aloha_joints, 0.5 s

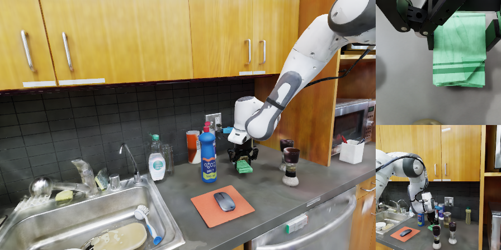R joints -12 31 14 -116 -34 155 -129, 640 28 41, 19 -11 -98, 38 93 -3, 62. Camera -21 575 441, 90 -38 -21, -40 -91 -8
[-0.201, 0.546, 0.248, -2.019, -0.600, 2.703, -2.246, 0.72]

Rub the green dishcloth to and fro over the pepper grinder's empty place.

[-0.155, 0.640, 0.192, -1.952, -0.658, 2.779, -2.182, 0.25]
